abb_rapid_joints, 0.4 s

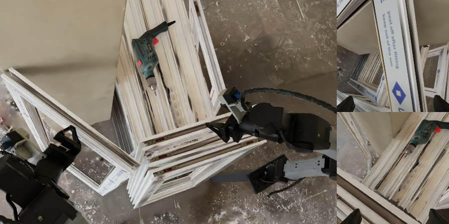R joints 48 91 106 -64 13 20, 296 -35 922, 59 33 -74, 42 -90 -7, 80. L joints 26 97 104 -66 41 -15, 401 381 895, 64 -42 -64, 22 -70 68, 93. Camera 255 335 1611, 14 -32 -94, -43 -87 24
T_ROB_R: MoveAbsJ [48.2,91.2,106.0,-64.2,12.8,20.2], vmax, fine, tool0;
T_ROB_R: g_MoveTo 80.1;
T_ROB_L: MoveAbsJ [26.1,96.9,103.6,-65.6,41.3,-14.9], vmax, fine, tool0;
T_ROB_L: g_MoveTo 93.2;

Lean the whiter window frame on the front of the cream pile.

T_ROB_R: MoveAbsJ [55.3,97.0,110.5,-56.1,18.9,23.7], vmax, fine, tool0;
T_ROB_R: g_MoveTo 79.2;
T_ROB_L: MoveAbsJ [28.0,102.1,106.1,-60.9,51.7,-21.0], vmax, fine, tool0;
